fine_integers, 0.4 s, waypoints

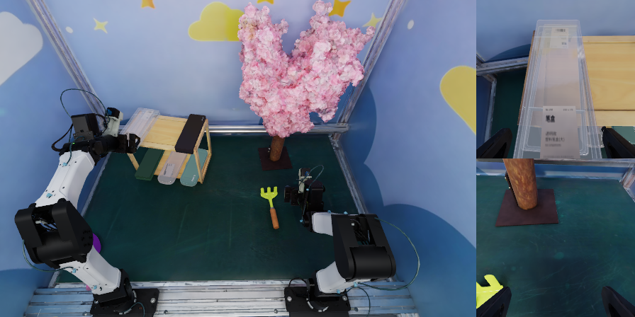R 380 -307 75, 84 -5 -54, -2 -100 5, 92. L 486 357 258, 79 -14 -59, -17 -99 0, 91. Camera -127 -46 885, 63 -1 -77, -1 -100 1
38045,-30706,7537,27083,18,14835,9200,48647,35724,25832,27255,-2366,13815,9106

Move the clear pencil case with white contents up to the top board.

38051,-30705,7547,27080,18,14841,9200,43991,35958,28781,26921,-2316,14632,9198
